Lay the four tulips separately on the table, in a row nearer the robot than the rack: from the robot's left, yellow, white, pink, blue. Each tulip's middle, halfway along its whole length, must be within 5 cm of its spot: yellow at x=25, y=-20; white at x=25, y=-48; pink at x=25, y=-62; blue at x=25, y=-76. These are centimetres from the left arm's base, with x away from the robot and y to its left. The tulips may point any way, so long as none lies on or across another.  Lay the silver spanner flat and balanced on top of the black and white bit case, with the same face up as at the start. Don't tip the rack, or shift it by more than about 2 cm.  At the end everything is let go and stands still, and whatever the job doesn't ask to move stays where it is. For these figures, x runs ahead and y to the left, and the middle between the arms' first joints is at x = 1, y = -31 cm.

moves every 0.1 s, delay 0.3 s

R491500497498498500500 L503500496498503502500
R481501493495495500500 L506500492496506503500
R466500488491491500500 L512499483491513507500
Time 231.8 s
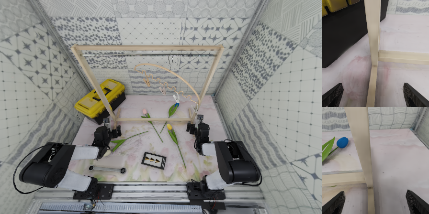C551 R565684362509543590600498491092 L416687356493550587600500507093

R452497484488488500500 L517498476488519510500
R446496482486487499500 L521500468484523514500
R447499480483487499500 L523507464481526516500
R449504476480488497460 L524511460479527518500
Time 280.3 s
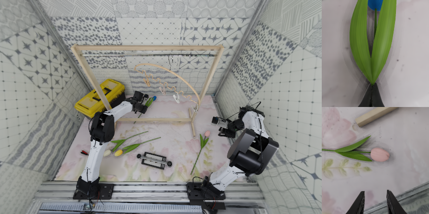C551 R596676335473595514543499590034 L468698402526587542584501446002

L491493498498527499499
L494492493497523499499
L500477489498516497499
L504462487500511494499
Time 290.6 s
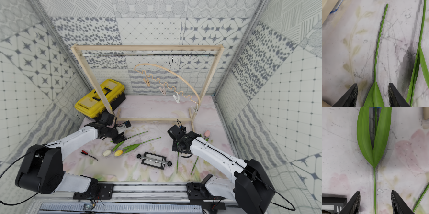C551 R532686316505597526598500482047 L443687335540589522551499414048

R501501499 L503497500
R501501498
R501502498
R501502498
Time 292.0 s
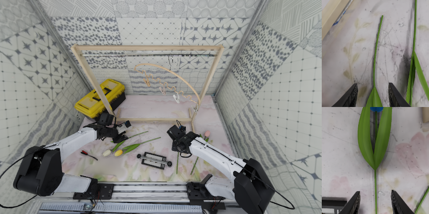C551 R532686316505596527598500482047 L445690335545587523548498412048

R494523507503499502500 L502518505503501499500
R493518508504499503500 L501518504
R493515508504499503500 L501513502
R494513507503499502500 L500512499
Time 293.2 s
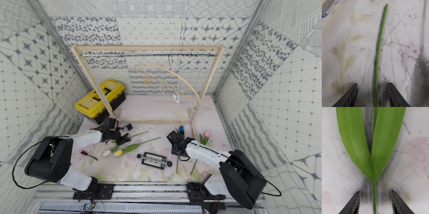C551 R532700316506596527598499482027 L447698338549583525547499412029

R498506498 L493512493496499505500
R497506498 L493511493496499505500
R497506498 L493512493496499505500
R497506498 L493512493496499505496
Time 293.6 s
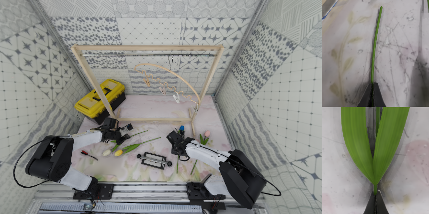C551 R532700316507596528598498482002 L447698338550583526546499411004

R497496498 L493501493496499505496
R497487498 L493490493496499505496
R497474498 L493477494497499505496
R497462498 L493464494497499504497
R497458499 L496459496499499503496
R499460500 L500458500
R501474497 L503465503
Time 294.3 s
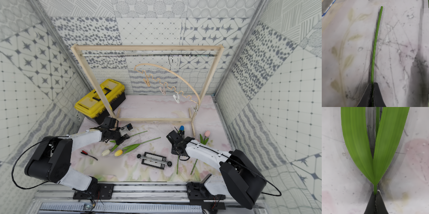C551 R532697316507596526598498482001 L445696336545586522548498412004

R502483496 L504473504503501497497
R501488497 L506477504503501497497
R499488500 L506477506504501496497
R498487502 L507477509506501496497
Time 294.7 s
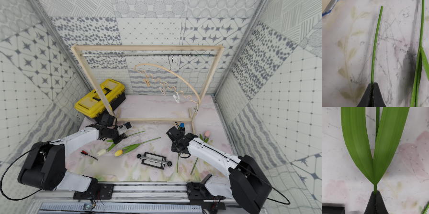C551 R532690316506596526598498482001 L443691334542589520548497413004

R497487502 L507476510507501496497
R497488502 L507479509506501496497
R498492502 L506485506504501496497
R500497500 L505493502501501497497
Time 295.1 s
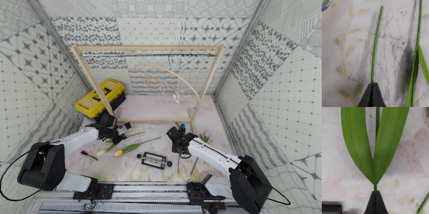C551 R532689315506597525598498482001 L443690335542588520548497413004

R500500500 L504499498
L502500498
hold
hold
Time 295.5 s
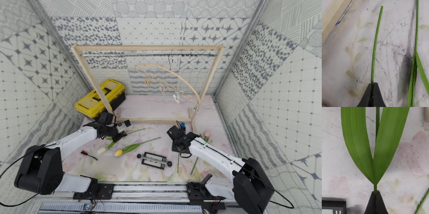C551 R532687316505596526598499482001 L444686336544587524548499412004

hold
hold
R513501501500501500499 L511500500498497501497
R526503501500502501499 L523500500497495503497
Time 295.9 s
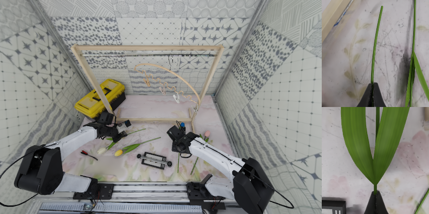C551 R532687316505596526598499483001 L445686336545586523547499412004

R550504500499503501499 L546499501494491505497
R568508498497503500499 L560500504492485508497
R576507497496500498499 L569504505490479510497
R575506496495496497499 L568507505489474511497
R573507494495492496499 L565509504491470512497
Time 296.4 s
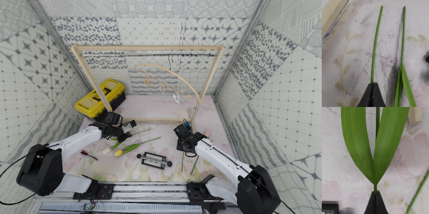C551 R545686317505596526597501475001 L460683334544587520546496411004

R572509492495489496499 L563510503493467511497
R570511489497486498499 L562511500496466510497
R569513490500484499499 L561512498498465509497
R561518492502483501499 L561514498502465507497
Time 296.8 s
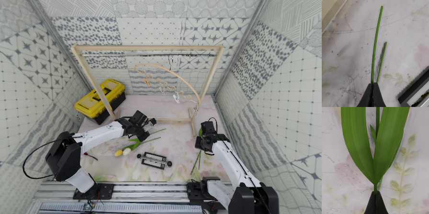C551 R577686316511597523595497468001 L493682333534592518562492422004

R554521495503482503499 L561515497505464506497
R535525501504483503499 L559520496510464502497
R520526507505485502499 L557523497514465499497
R508521511506489500499 L538532501515470499497
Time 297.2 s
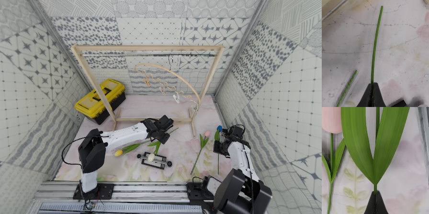C551 R597690311510597521596497472001 L516683330528593524578493437004

R501521509505492500499 L524537507514474500497
R497517504504496501499 L505536514511481501497
R497512503503498501499 L499531520510486500497
R497508502502499502499 L496519519509490500497
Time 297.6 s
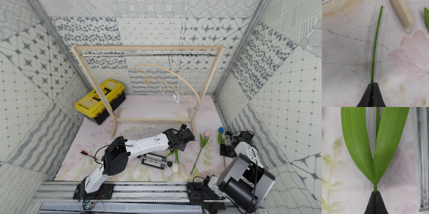C551 R603696312507597524598497482001 L535690323523590537589495456004

R497507501 L494515516507492501497
R496507500501499503533 L492515514506494503497
R495507500501500503533 L491516512505495504497
R496507499500500503521 L490517511505495505497
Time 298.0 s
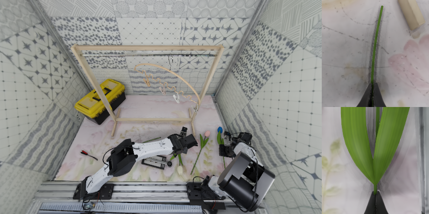C551 R603698313508596526599497484001 L537694325523588542593494463004

R497505498 L490517511505495505497
R499503499 L490516510504496505497
L492511507503497504497
L494505505502498502497
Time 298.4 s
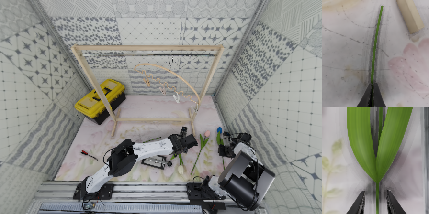C551 R602699313505596526599499485033 L537696327521587545593496465004

L495504502
L497503500499500501531
L498502498498500501531
L499501498498500501521
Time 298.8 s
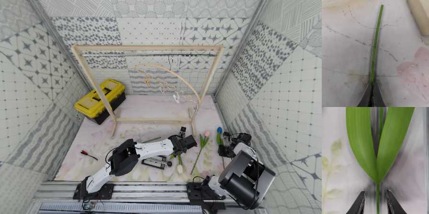C551 R602699313505596526599499485033 L535698329518585549594499467009

L501500497
L501500497
L501500497
L502500497
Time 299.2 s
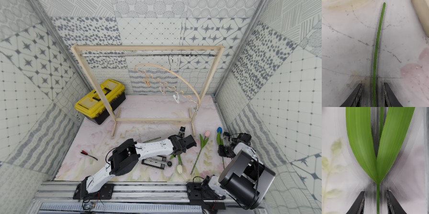C551 R602699313505596526599499485033 L535698329518586549595499468034

L502500498
L502500498
L502500498
L502500498
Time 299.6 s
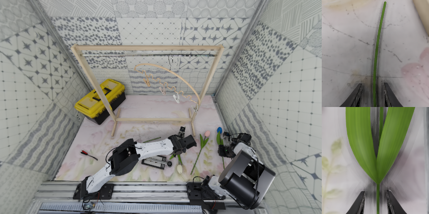C551 R602699313505596526599499485033 L535698329517586548595500468034

L502500498
hold
R499485499 L501486499
R499469499 L501472500
R498446500 L498457501501501499500
R498427504502500497500 L496447502501502498500
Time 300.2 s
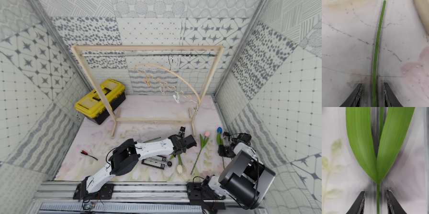C551 R601699312503597525599500485033 L534697328516587546594500467034

R492433501501500498536 L478448498499506500500
R485449495498500501536 L464443495497511500500
R484475491496500503518 L453438496497515499500
R488488491496501503500 L449440497498516499500
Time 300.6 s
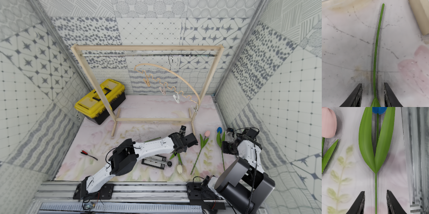C551 R603681315508595530599497484051 L533693327515589543594501465034

R493493494 L460452498499515498536
R497492499 L471465496500514498536
R500491501 L485478496501510498519
R501491502 L493485498502507499500
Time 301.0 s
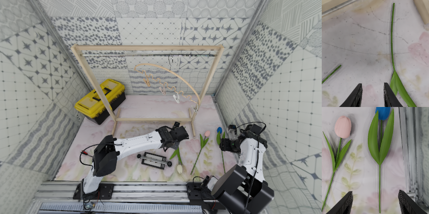C551 R599677312504597526599501484069 L518678325518592536589500455051

R501491503 L498486500503504498500
R501493503 L498485502503502497500
R501496502 L498485502504502497500
L498484503504501497500
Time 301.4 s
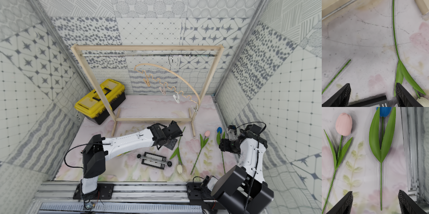C551 R599675312505596526599499484069 L514677323520593532586499448070

L499484503504501497500
L501485504504500496500
L501491504503500497500
L500497503
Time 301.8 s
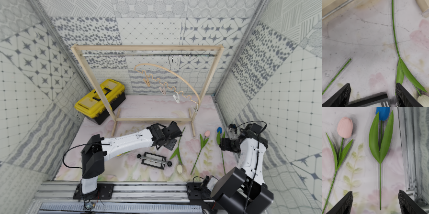C551 R599674312505596526599499483069 L514675323521592532585499447070

L500502503
L499502503
L499502502
L499502502
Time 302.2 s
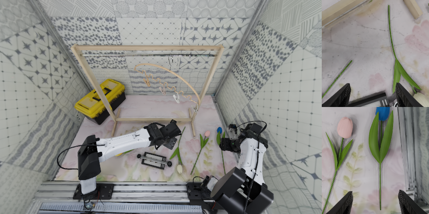C551 R599674312506596526599499483069 L514672323524591534584498446070

L500502501
hold
hold
hold
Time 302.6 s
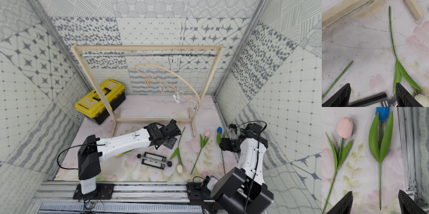C551 R599674312506596526599499483069 L514672324524591535585498447070

hold
hold
hold
hold
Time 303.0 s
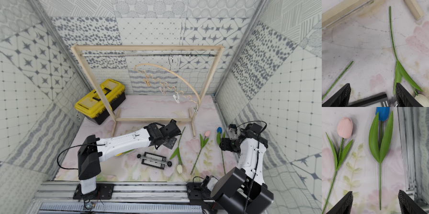C551 R599674312506596526599499483069 L514672324524591535585498447070

hold
hold
hold
hold
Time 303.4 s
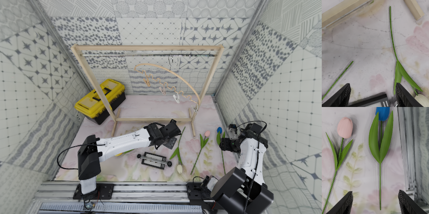C551 R599674312506596526599499483069 L514672324524591535585498447070

hold
hold
hold
hold
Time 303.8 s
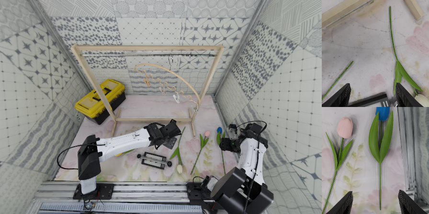C551 R599674312506596526599499483069 L514672324524591535585498447070

done
